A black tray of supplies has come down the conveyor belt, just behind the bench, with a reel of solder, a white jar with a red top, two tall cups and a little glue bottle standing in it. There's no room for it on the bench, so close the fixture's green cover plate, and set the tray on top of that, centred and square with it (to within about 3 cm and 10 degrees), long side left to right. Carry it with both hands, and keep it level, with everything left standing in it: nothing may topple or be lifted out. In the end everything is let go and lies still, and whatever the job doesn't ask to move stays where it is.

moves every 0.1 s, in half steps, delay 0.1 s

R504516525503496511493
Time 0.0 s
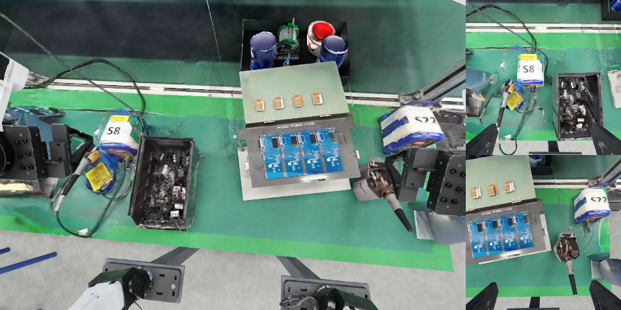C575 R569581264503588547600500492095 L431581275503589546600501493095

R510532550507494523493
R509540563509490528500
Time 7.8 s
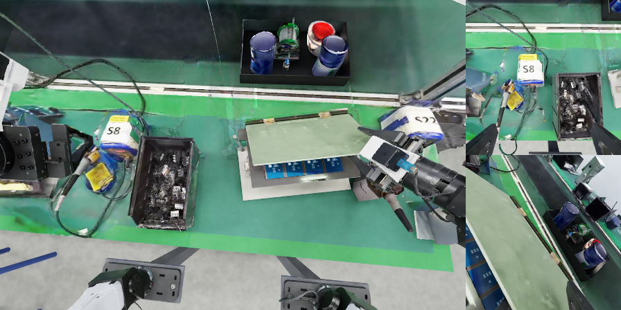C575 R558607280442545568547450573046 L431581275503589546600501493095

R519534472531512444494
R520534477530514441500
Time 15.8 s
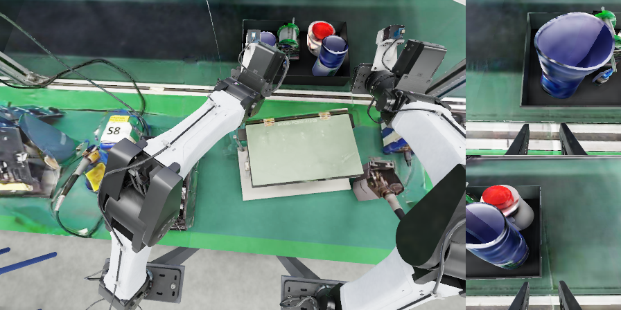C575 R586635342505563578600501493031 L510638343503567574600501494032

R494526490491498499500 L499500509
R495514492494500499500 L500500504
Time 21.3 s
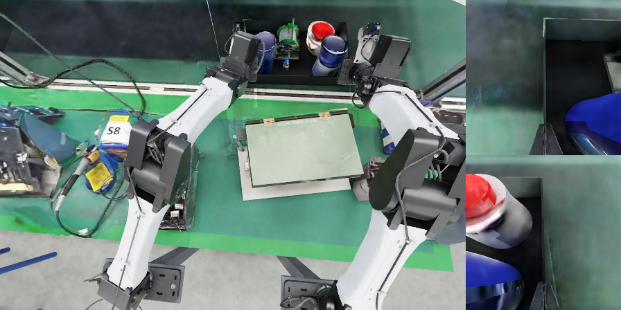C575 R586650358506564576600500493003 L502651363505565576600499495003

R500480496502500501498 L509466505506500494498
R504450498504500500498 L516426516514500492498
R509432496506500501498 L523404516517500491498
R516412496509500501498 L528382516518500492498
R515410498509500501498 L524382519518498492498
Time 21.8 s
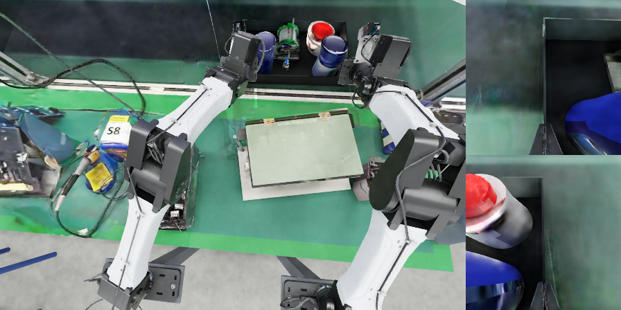C575 R585650357505565576600500494003 L502650363504566575600500495003

R513412501512502500498 L522384522521498489498
R510416503512500500498 L524386526523498488498
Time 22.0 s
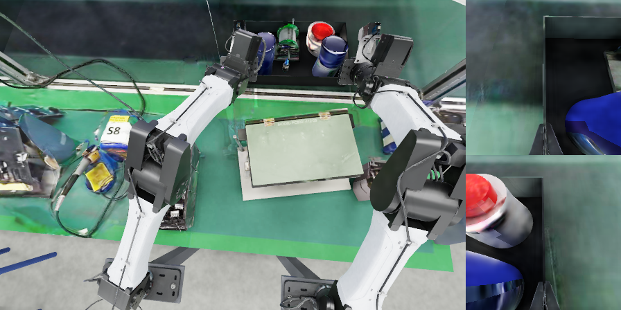C575 R585649357504565576600500494003 L502650362503567574600500495003

R509416505513502498498 L525388529526500488498
R510416506513502498498 L525388529528500489498
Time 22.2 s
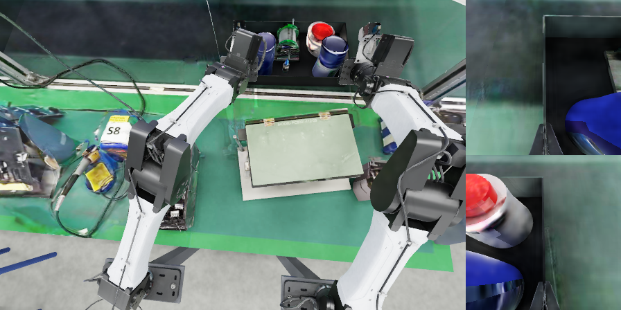C575 R585649357504565575600500494003 L502650362503568573600500496003

R510416506513502498498 L524388530528500489498
R510418506513502498498 L524390530528500489498
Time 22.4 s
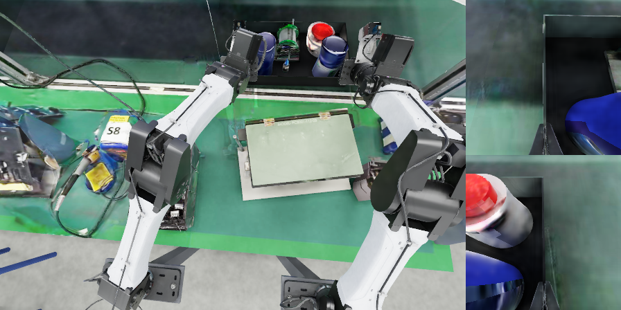C575 R585649356504566575600500494003 L502650361503569573600500496003

R509422508514502499498 L524392530529500487498
R507424511514500499498 L523398532530498488498
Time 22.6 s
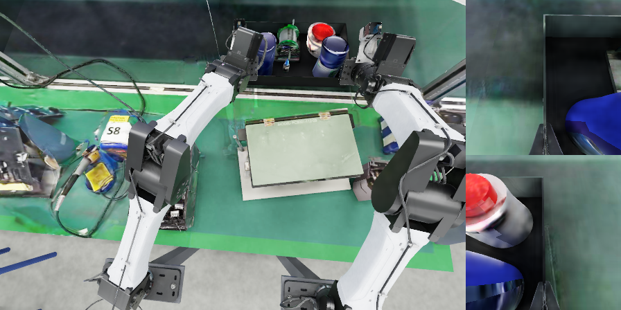C575 R586649355504567574600500494003 L502649361503570571600501495003

R506428513515500498498 L521400536531498486498
R504430516517500499498 L518402536530498488498
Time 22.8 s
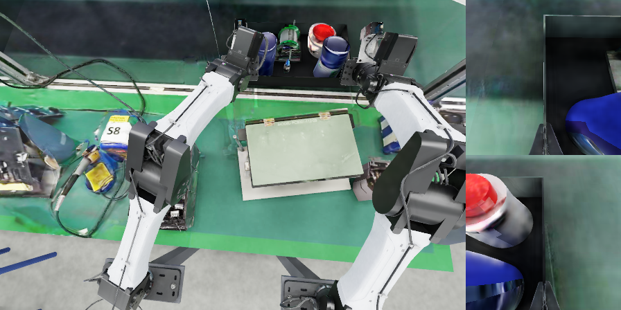C575 R586648354505568573600500493003 L503649360503570571600501495003

R501434522520498498498 L514406536530498488498
R501438526520498498498 L508412537530496488498
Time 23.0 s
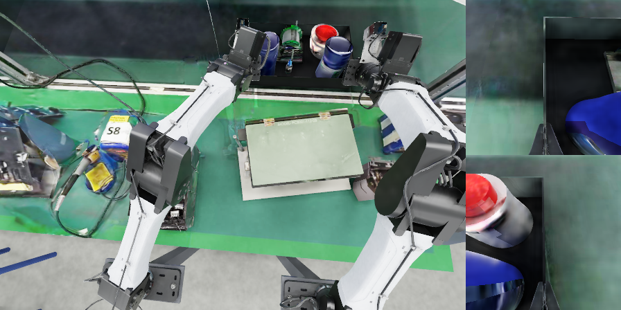C575 R588647353505569572600501492003 L505647360504570572600501493003

R496440530523498497498 L503418539529494487498
R494446534523496497498 L500424539529494487498
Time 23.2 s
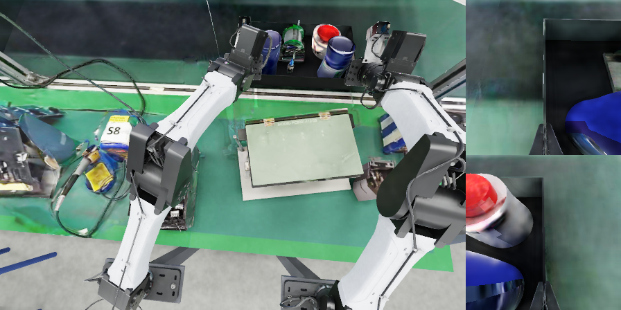C575 R588646353505569572600502491003 L505646360504569572600501493003

R495452532521496496498 L501434538527494486498
R496460530519496495498 L503446534524494487498
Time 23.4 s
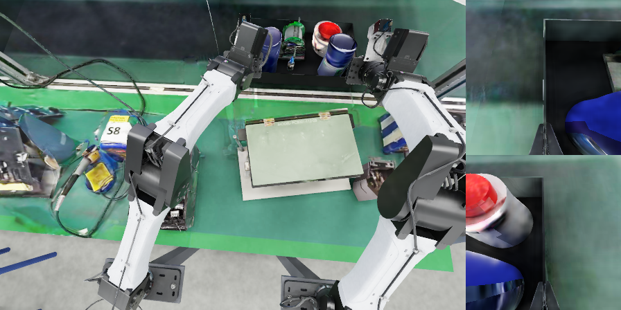C575 R588644353505568573600502491003 L505643361504567574600502493003

R496470526515496495498 L507458527520496486498
R497480521512498495498 L510468522515496486498
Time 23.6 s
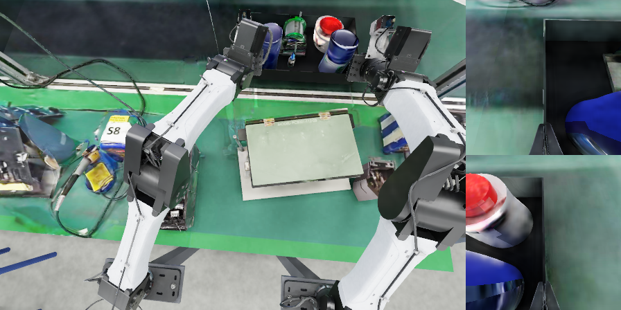C575 R588642355505565576600502492003 L505641362504565576600502493003

R495486516508498495498 L509474520513496487498
R495490513507498497498 L509476517513496487498
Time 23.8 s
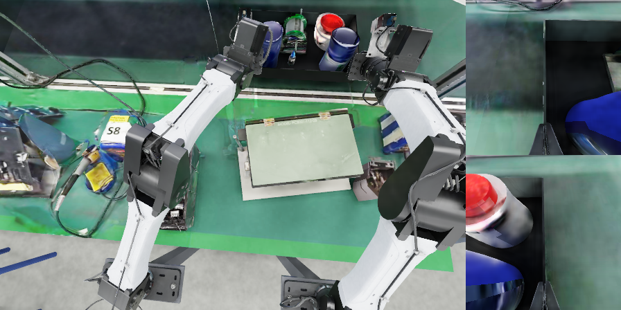C575 R588641355505564577600502492003 L505640363504564577600501493003

R496492511505498496498 L509476517510496487498
R497494510 L510478515512498488498
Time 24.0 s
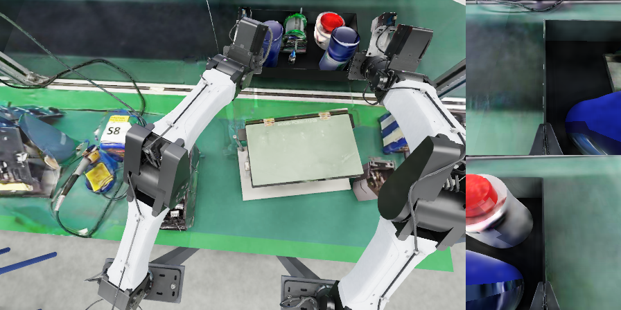C575 R588641356505564577600501492003 L505640363504564577600501493003

R496496507 L510480515510498487498
R497500505 L511480513509498489498
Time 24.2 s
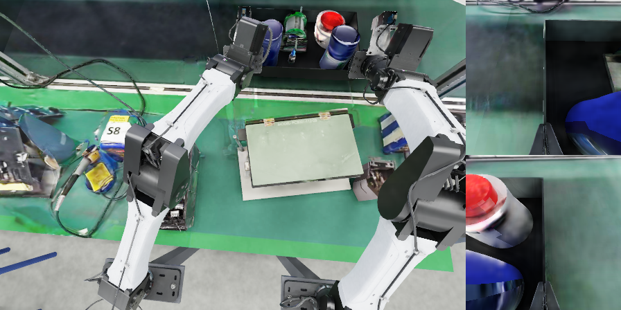C575 R588640356506563577600501492003 L505640363505563577600501494003

R496504502 L510482511508498491498
R496504502 L510484511508498491498
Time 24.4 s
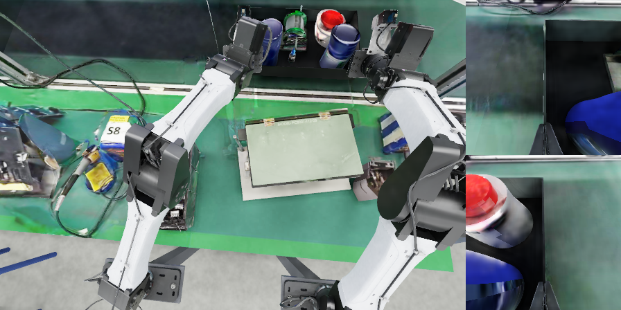C575 R588639356506563578600501492003 L505640363505563578600500494003

R496504502 L509484512508498491498
R501496491 L512476500508500495498
R505488480 L515466490508502498498
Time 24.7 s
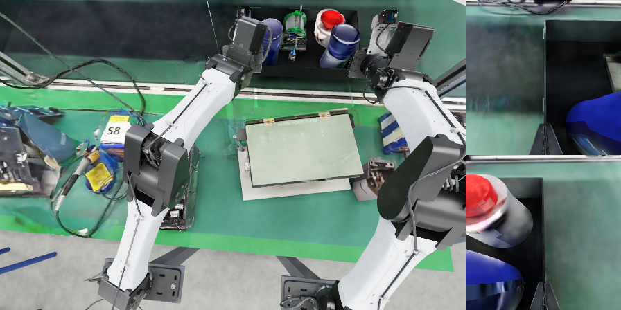C575 R588639357506563578600501492003 L505639363505563578600500494003

R509476466 L517456475507502500498
R515464451 L520446463508500498498
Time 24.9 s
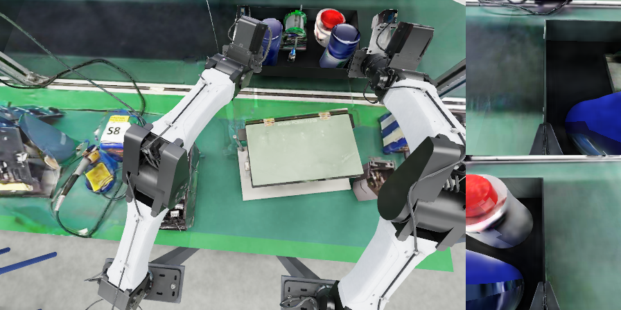C575 R588639356506563578600501492003 L504639363504563578600500494003

R521456441 L527440451508500498498
R528452433 L533440445508500498498
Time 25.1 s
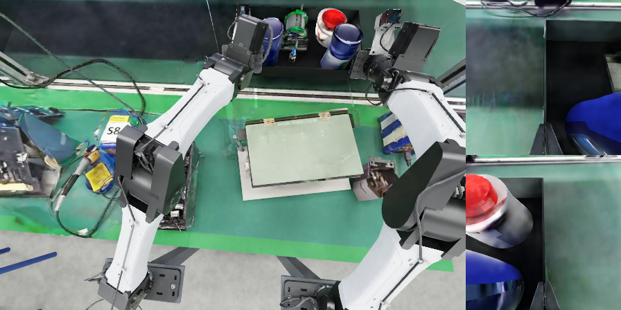C575 R588635353505562578600502492003 L504634360504563578600501494003

R532450423 L539440435507500497498
R535452414 L539444426505500496498
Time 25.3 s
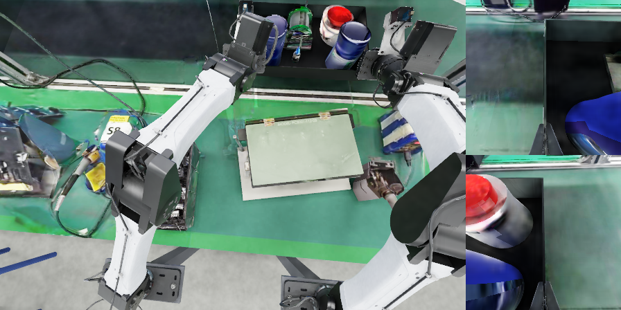C575 R589630349505561579600502492003 L506628355504561579600501494003

R535454402495498497498 L541444415
R535456395492496498498 L540444405
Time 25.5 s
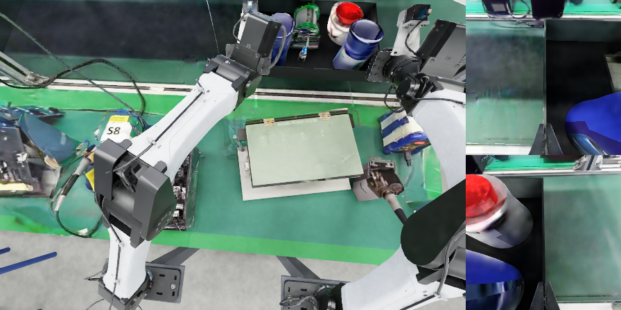C575 R592623343505559580600502492003 L508622350504560580600501494003

R533458389489496498498 L541446399
R531460388488496500498 L540448398
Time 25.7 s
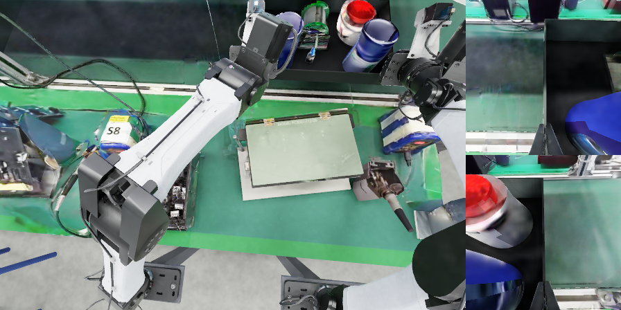C575 R594616336506558581600501492003 L511615343504558581600500494003

R525470384486496501498 L533454394
R519480381485496502498 L527462388495498501498
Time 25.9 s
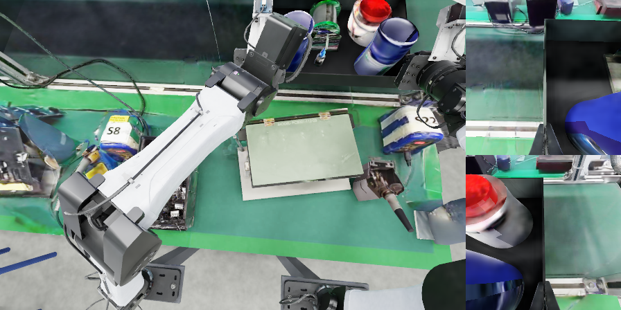C575 R598606327506557582600500493003 L514606334505557582600499495003

R505504386483494501498 L514486390492498502498
R495524395482494503498 L504504395492496502498
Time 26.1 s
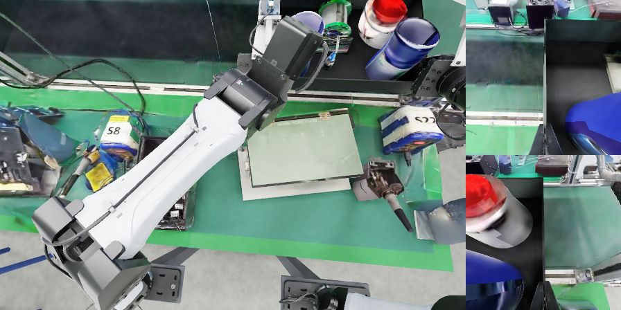C575 R599601321506556583600500493003 L515602327504557582600499495003

R488538407482492503498 L498520406491496504498
R483552415482492503498 L490534411491494504498
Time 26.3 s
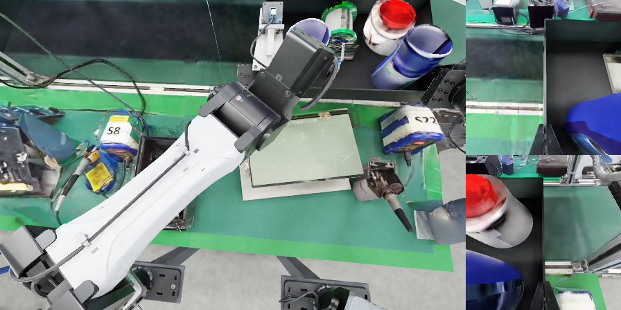C575 R598598314505556582600500494003 L514598319503557582600499496003

R479556418483492501498 L486544415491496507498
R476556418486492501498 L481550414491496507498
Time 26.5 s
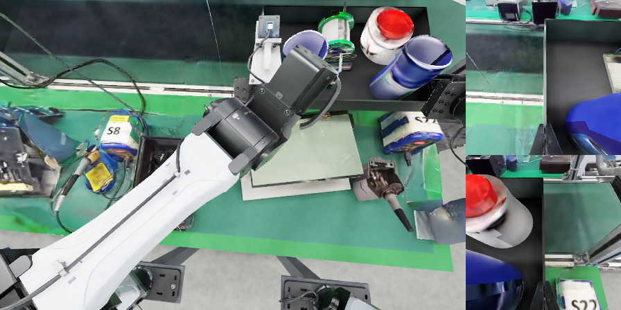C575 R596599309503557582600501496003 L512598312501558581600500498003

R485550440486494501498 L490544438493498508498
R485546442488494500498 L489544440495498509498
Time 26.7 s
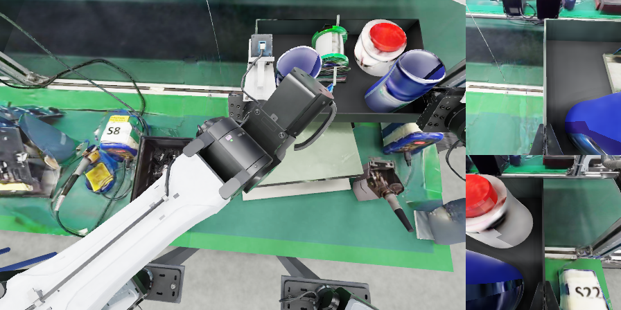C575 R593600303501559581600501498003 L510599306500559581600500500003

R485546440488494500498 L485548435496496511498
R478552427488492500498 L477554421495496513498
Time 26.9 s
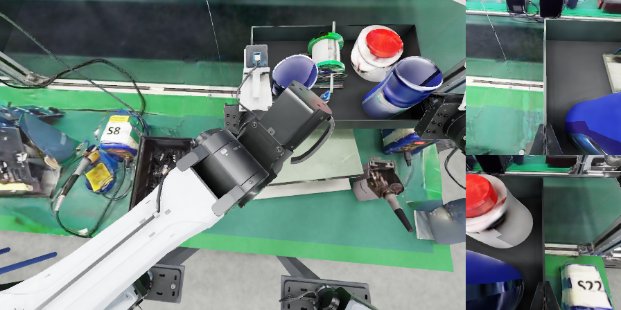C575 R591600300500559581600501500003 L507600300499559581600500502003

R486548441490494501498 L485550440495498513498
R485546442490494501498 L483550439493498516498
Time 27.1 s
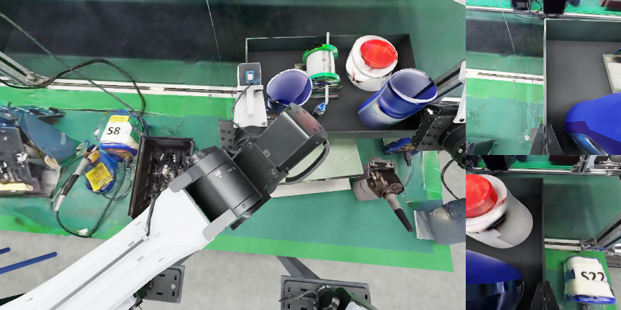C575 R588601295498559581600501501003 L505601294497559581600499504003

R482550440490494501498 L478554436493498519498
R476552430488492500498 L469562419492496521498
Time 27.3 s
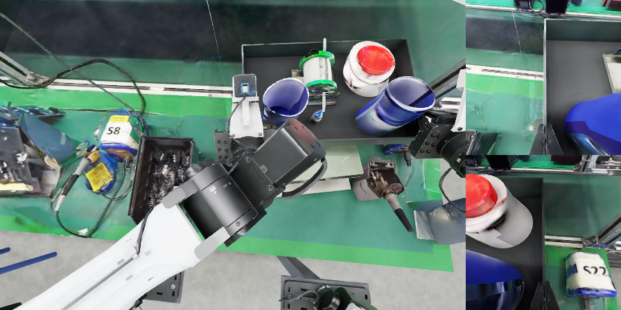C575 R587601292497558581600501503003 L503601290496559581600500505003

R483548443488494500498 L475558436492498521498
R484546444488494500498 L473558435490498524498
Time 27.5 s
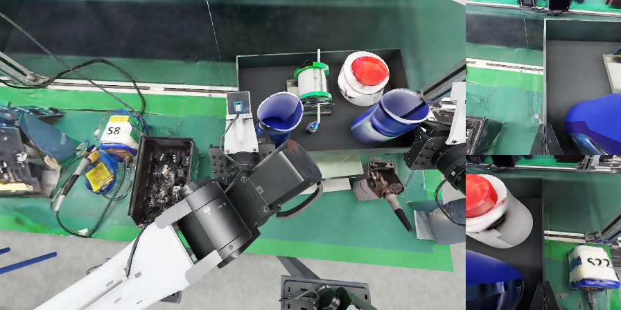C575 R585602288496559581600501504003 L501602285495559581600499506003

R483550443490494501498 L468560432491498527498
R479556434487494502498 L461568421491498532498
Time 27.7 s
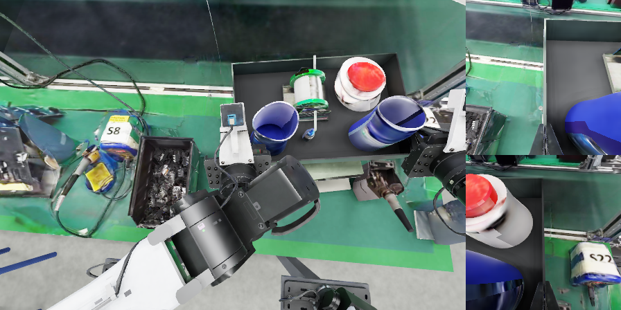C575 R583602285495558581600500505003 L500602281494559581600499507003

R483552443487494502498 L467566434491498532498
R491558453488496500498 L472572446490500533498
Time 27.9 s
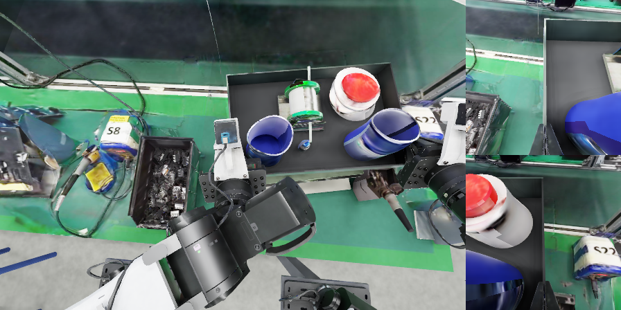C575 R580603280494559581600500507003 L497603274493560580600499509003

R497564461489496503498 L474578457490502536498
R499570462489498503498 L472584460489502538498
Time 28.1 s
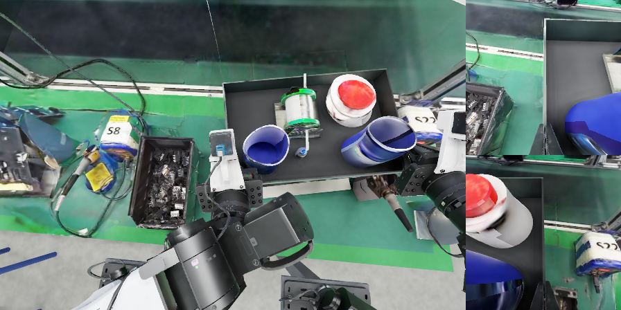C575 R579605277494560580600500508003 L496605271493560580599499510003

R501564468490498501498 L474580466491502539498
R501554475492498502498 L472568472493504540498
